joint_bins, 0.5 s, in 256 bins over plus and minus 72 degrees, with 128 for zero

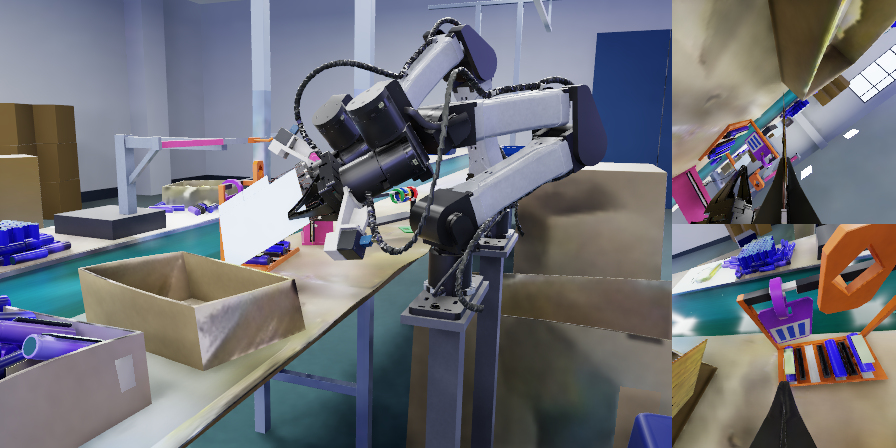R joints 63 111 71 -7 39 48, 313 163 111, 80 20 -56, 9 -97 -22, 1. L joints 50 23 16 -28 35 -113, 203 310 129, 87 13 -47, 22 75 62, 1. Camera -165 1025 258, 39 -90 -18, -92 -39 0

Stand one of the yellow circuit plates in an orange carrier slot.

122 143 125 147 127 112 0 128 128 128 128 128 128 0
